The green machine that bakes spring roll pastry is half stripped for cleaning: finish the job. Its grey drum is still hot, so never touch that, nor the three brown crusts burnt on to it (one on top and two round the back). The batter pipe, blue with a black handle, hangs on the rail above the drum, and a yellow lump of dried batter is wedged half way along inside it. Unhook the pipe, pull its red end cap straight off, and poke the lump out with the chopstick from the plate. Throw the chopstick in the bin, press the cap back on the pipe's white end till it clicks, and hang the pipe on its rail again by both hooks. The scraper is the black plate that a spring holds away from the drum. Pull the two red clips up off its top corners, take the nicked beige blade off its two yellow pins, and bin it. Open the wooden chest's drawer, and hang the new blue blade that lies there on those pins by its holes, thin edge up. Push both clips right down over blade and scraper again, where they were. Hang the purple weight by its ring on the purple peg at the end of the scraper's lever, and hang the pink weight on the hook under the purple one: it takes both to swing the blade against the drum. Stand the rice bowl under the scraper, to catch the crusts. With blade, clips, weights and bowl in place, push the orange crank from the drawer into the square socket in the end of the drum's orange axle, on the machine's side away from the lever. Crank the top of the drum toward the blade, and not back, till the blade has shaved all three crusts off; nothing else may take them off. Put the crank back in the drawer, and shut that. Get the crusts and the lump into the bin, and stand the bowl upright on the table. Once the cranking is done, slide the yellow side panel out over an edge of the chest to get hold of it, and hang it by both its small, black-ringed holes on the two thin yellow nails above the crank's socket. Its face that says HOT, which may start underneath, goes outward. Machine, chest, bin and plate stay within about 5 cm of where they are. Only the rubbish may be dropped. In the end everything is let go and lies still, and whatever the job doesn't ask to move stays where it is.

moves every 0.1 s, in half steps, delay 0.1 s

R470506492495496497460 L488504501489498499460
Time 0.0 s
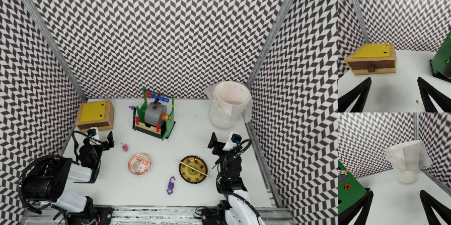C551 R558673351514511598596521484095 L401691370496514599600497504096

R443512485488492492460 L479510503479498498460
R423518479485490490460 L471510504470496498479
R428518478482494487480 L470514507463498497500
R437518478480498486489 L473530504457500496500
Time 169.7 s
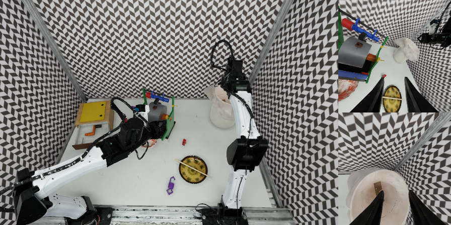C551 R580638411546551573587456476050 L488647354558534574577447463042

L551526505521522551500
L552534508523522552500
L551538510522522554500
L551552514522520554500
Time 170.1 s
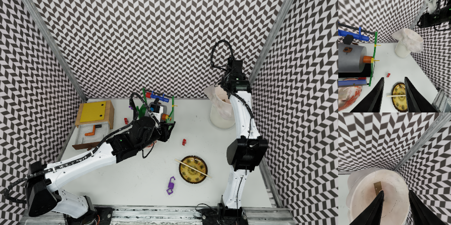C551 R580638411546551573587456476050 L495651354559540570581466451042

L552562517523520552500
L545578518520516541500
L537586521517510533500
L532584525515506523500
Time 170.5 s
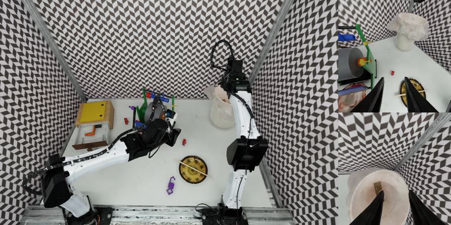C551 R580638411546551573587456476050 L502661354557548566579489440042

L522560522513504515500
L519568521509502509500
L518572522510500503500
L520588523508498502500
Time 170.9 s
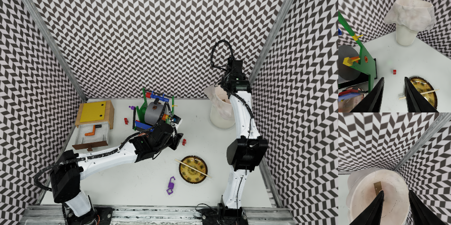C551 R580638411546551573587456476050 L505671356555551566578497437042

L516574521506498501500
L517570524506496501500
L518564527508496497500
L520572528508496497500
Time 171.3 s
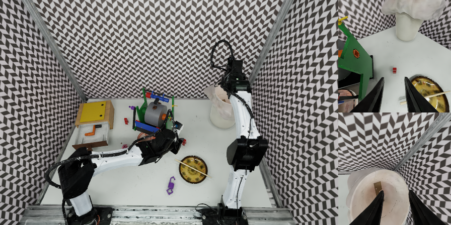C551 R580638411546551573587456476050 L507683357555551566578498437042

L511570523507496499500
L507564521504496500500
L507548521505496498500
L509542522506496496500
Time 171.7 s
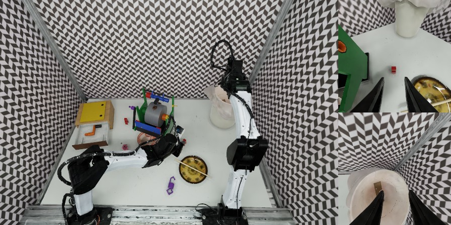C551 R580638411546551573587456476050 L509693358555551566578498437042

L505546521505496498500
L503546517
L503542517
L501536516
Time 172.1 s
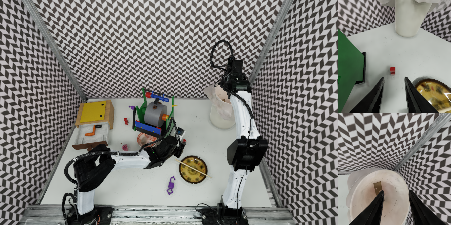C551 R580638411546551573587456476050 L511698359556550566577497437042

L499534515
L499536515
L497540514
L497536514
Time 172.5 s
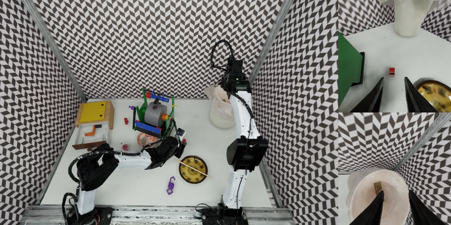C551 R580638411546551573587456476050 L512700359556549567577497437042

L496530512
L495524511
L495522511
L495522511
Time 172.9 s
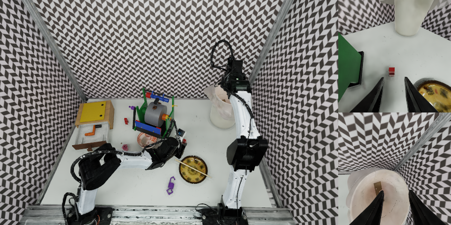C551 R580638411546551573587456476050 L512701359556549567577497437042

L493524510
L493522510
L494514508
L495504506
